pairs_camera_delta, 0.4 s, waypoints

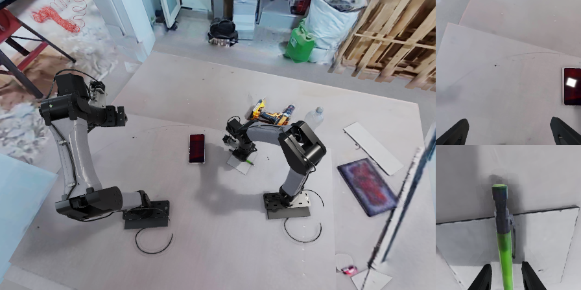R 123 59 967, 3 46 89, 60 -72 36, 35. L -388 -95 713, -4 -3 100, 100 -7 4, 92. Camera 910, -2 -46 -89

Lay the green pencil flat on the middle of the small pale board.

R: position x=-1 y=-25 z=-48 rotation rx=+0.2 ry=+0.4 rz=-0.2 grip=+25 | L: position x=+0 y=+0 z=+0
